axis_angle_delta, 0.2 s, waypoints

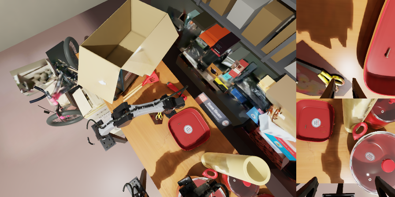R 279 -281 304, 46 -1 -89, -1 -100 1, 93. L 455 83 66, 14 -6 -99, 7 -100 7, 29. Camera 207 -24 1032, 19 27 -94, 81 -58 0

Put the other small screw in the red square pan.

right position: 0.0 0.0 0.0
left position: -1.7 3.6 0.8; rotation: 0.11 0.43 0.90 7.1; gripper: 3.0
